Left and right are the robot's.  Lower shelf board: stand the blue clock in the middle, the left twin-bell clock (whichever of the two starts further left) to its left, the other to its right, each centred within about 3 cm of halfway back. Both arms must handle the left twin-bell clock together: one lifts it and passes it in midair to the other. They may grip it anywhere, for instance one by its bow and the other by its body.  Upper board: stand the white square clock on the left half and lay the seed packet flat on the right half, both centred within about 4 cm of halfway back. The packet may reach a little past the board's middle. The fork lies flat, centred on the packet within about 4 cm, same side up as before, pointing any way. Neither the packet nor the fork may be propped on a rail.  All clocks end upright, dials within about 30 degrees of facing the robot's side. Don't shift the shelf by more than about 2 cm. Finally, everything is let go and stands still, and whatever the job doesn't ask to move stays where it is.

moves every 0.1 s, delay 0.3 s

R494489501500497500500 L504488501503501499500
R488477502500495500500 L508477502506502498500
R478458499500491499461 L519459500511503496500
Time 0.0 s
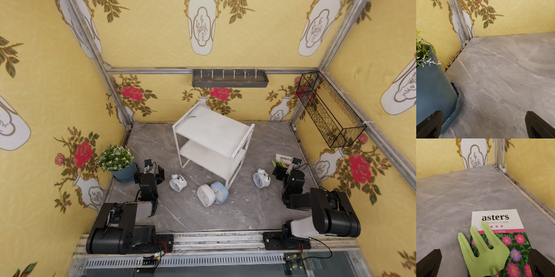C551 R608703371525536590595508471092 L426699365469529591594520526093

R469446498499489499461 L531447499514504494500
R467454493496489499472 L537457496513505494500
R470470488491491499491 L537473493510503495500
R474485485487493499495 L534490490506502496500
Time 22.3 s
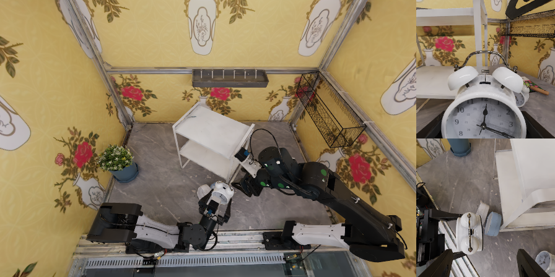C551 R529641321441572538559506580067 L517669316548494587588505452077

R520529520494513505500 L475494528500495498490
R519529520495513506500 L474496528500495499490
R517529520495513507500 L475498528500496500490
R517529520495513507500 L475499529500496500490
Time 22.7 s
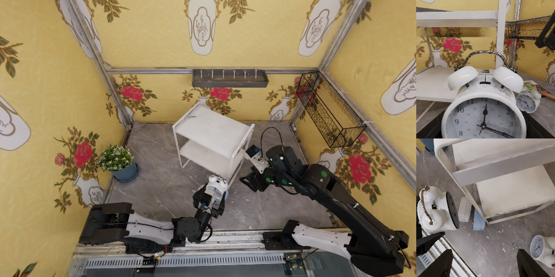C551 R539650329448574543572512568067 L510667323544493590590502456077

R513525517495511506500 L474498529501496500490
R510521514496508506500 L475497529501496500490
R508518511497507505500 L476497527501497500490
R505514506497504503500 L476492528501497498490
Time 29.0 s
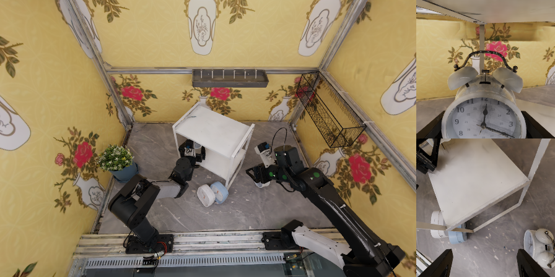C551 R549662342452572551585522548067 L489667384521491597598501479077

R501506496 L502513499496501502515
R501506496 L502513499496501502514
R501506496 L502513499496501502500
R501506496 L502513499496501502500
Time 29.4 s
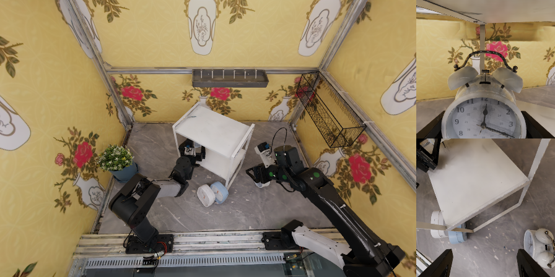C551 R549662342452572551585522548067 L488667385521491597598501479084

R501506496 L502513499496501502500
R500505497 L502513499496501502500
R500504497 L502512499496501502500
R500503497 L501512499496501502500
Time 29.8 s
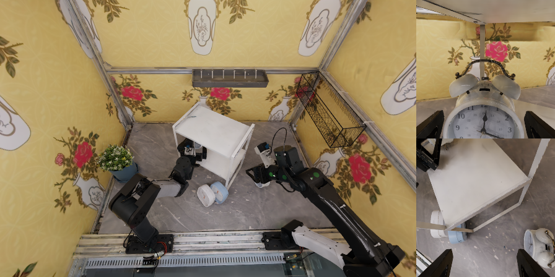C551 R549663342452572551585522548068 L488667385521491597598501479091

R501503497 L501511499497501502500
R501503498 L501510499497501502500
R501503498 L501510499497501502500
R500503497 L500510499497500502500
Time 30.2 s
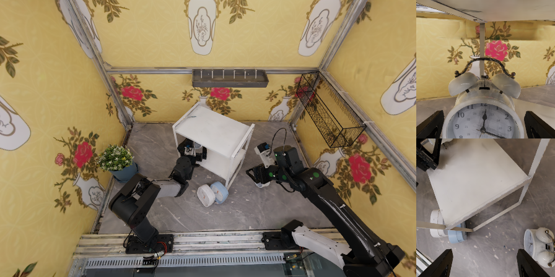C551 R549663342452572550585522548068 L489667385521491597598501479091

R500503497 L500510499497500502500
R500503497 L500510499497500502500
R501503498 L500510499498500502500
R500503498 L500509499498500502500
R500503497 L499509500498500502500
R500503497 L499508499
R501503498 L499508499
R501503498 L500508499
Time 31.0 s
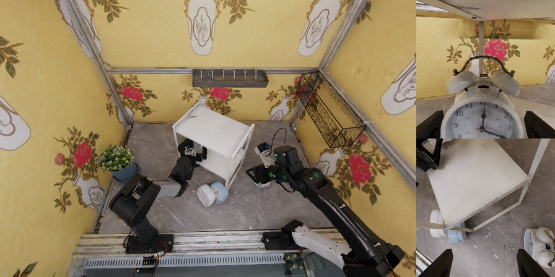C551 R549663342452572550585522548068 L489668385521492597598501479091

R500503497 L500508499
R500503497 L500508499
R500503497 L500508499
R501503498 L500508499
R501503498 L500508499
R501503498 L500507499
R500503497 L500505499
R500503497 L500503500
R500503497
R500503498
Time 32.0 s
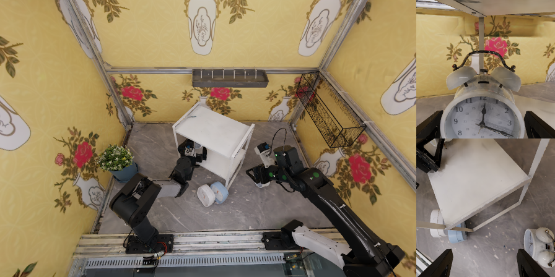C551 R549663342452572550585522548068 L489669385522493597598502479091

R500503498
R501503498
R501502498
R500502498
R500502498
R500502498
R501502499
R500502498
R500502498
R496511494501500502500 L497500492
R492520490503501503500 L494499485499499501500
R486528484505501505500 L493497482
R482525486509501507500 L494492481
R481523490511503508500 L494492483
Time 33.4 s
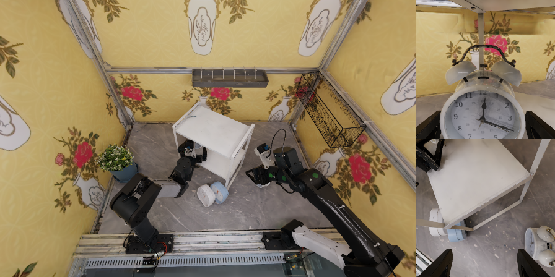C551 R549666340452573549584523549068 L488671384522495597598502478091

R487510500510505507500 L494491489
R487509501510505508500 L495491489
R485510500512505510500 L495491488
R482522492511504510500 L494491485
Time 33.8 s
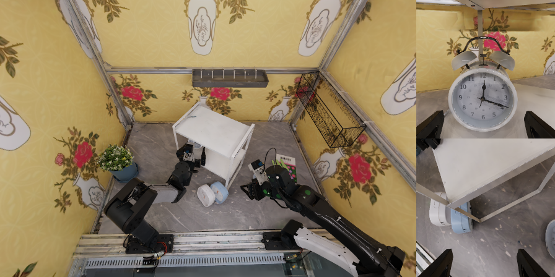C551 R544679331447570548581524554068 L487672379523496597597503477091

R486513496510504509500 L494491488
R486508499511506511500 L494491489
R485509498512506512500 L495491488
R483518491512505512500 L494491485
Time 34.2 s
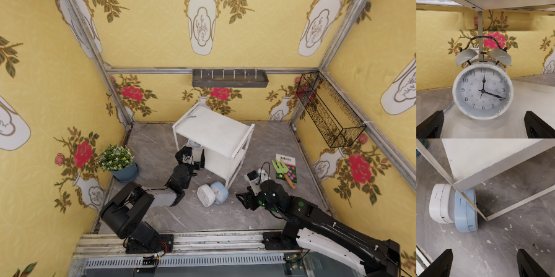C551 R540688325443564551578524558068 L487672375523497597597503477091

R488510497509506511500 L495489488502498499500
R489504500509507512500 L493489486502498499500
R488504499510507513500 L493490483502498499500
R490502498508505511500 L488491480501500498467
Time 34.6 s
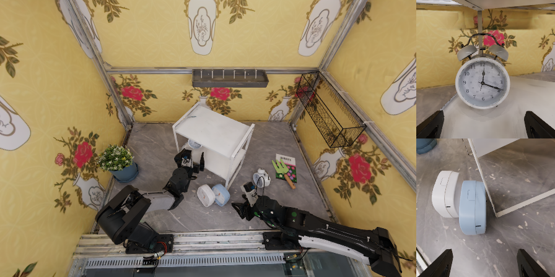C551 R535698319438558553575523562068 L486673372523497597597504477091

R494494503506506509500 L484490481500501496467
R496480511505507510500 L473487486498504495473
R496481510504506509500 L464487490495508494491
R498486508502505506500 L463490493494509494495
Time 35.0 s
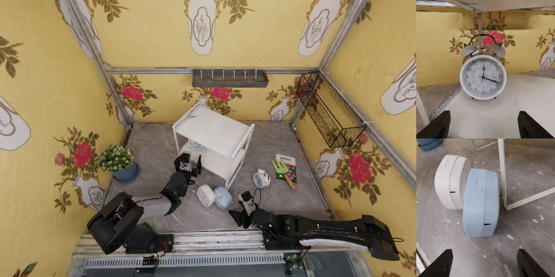C551 R533704315436552556574523564068 L484672366524497597597504476068

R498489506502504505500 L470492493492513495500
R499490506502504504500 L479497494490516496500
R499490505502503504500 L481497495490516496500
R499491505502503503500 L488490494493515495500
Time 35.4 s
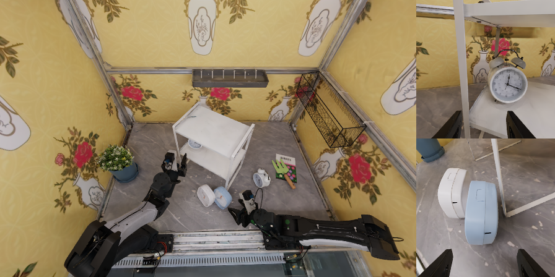C551 R532702316435548559574525562068 L470665364525495597597499475050

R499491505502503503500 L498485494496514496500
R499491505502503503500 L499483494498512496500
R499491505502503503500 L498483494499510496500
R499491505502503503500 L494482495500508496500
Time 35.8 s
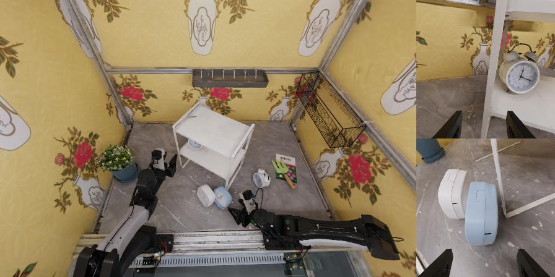C551 R532702316435548559574525562068 L460666363533504594594494467050

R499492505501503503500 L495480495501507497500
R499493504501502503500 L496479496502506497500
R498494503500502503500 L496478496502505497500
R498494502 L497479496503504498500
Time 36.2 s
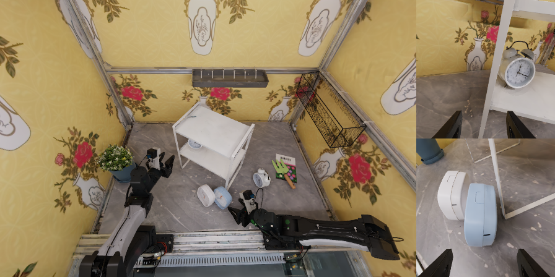C551 R532701317435547560575525561068 L457666362540508591591490461050

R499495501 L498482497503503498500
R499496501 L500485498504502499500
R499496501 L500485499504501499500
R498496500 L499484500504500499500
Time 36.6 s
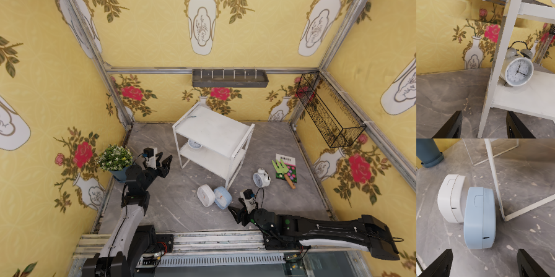C551 R532701317435546561575526560068 L455666362544509590590487458050

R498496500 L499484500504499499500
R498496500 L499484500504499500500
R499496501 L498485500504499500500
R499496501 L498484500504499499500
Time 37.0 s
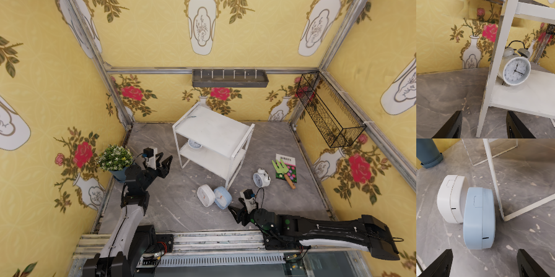C551 R533700317435546561576526560068 L456666361545509589589487456050

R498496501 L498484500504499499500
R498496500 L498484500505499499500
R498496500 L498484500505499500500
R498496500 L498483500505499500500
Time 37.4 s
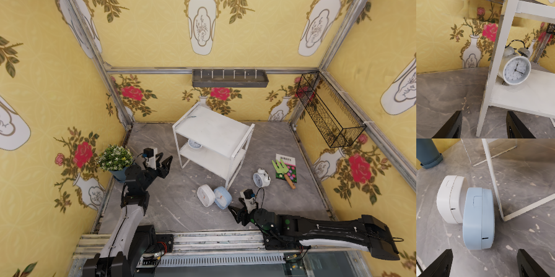C551 R533700318436545561576526560068 L456666361545510589589487456050

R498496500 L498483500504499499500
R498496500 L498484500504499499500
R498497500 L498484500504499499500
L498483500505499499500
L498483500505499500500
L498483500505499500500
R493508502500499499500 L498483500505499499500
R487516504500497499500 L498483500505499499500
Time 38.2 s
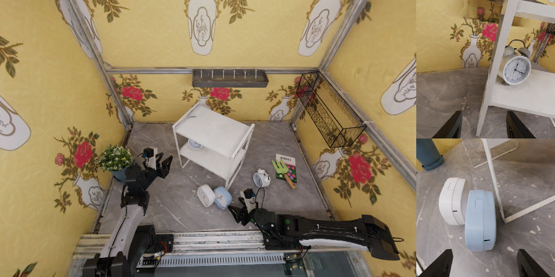C551 R532700318435545562575527560068 L456666361545510589589487456050

R480515510 L498483500505499499500
R478507512501497503500 L498483500505499500500
R478497510503496506500 L498483500505499500500
R478491509503496508500 L498484500505499500500
R480491508503496507500 L498484501504499499500
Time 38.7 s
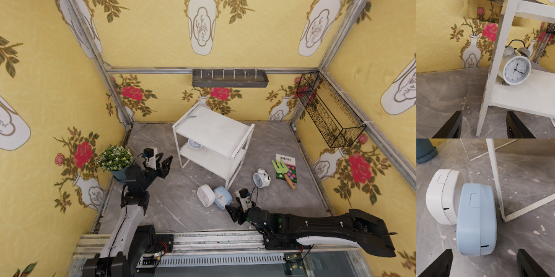C551 R529706320439550561578524558068 L456666361545510589589487456050

R483494507503497505500 L498485501504499499500
R487497505502496503500 L498485501504499500500
R491497503502497503500 L498485501504499500500
R492498503502497502500 L498485501504499500500
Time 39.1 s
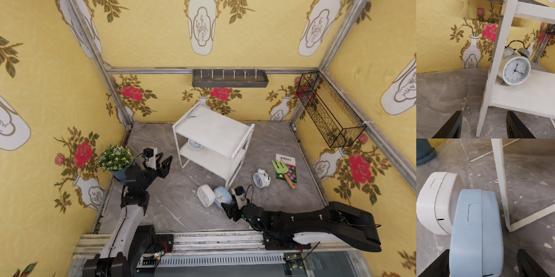C551 R525707324437548561577526559068 L456666361545510589589487456050

R492501502501497501500 L498485501504499499500
R494501502501497500500 L498485501504499499500
R498501500 L498484501504499500500
R501502498500498499500 L498485501504499500500
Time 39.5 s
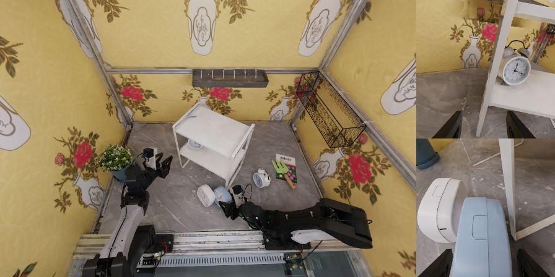C551 R522707325436546562576527559068 L456666361545510589589487456050

R502504497 L498485501504499500500
R503505497 L498485501504499500500
R503505497 L498485501504499499500
R503505497 L498485501504499499500
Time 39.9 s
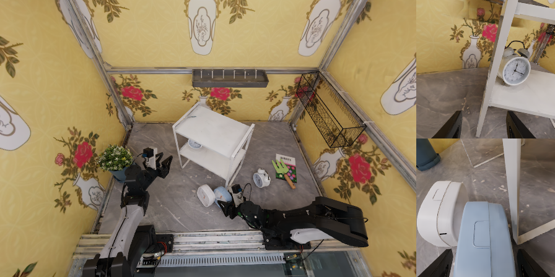C551 R521707326435545562575527560068 L456666361545510589589487456050

R503505497 L498485501504499500500
R503505497 L498485501504499500500
R503505497 L498485501504499500500
R503505497 L498485501504499500500
R503505497 L498485501504499500500
R503505498 L498485501504499499500
R503505498 L498485501504499500500
R504505499 L498485501504499500500
R504505499 L498485501504499500500
R503504499500500499460 L498485501504499500500
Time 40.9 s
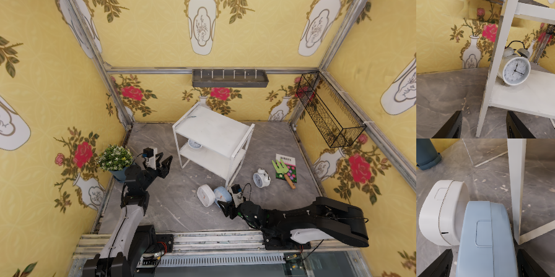C551 R521707326434545561575527561068 L456666361545510589589487456050

R504504499500500499460 L498485501504499500500
R503504499500500499460 L498487500504499499500
R503504499500500499462 L499490500503499499500
R503504499500500499462 L499491500
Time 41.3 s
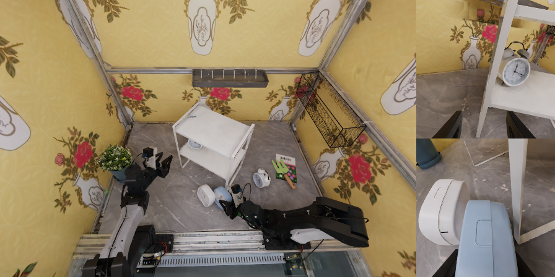C551 R521707325434545560575527561044 L456665361545509589589487456050

R503504499500500499462 L498491500
R508497493 L498491500503499500500
R514491487500501499490 L498491500503499500500
R520483480 L499491500503499500500
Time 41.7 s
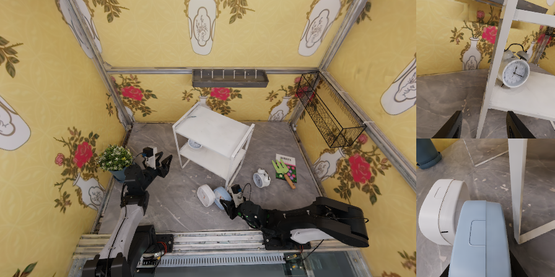C551 R521707325434545560575527561038 L456664361545508589589487456050

R524480476 L499491500
R520472479499505498490 L498491500
R514466484499508496490 L498491500
R494458495499512495490 L498491500
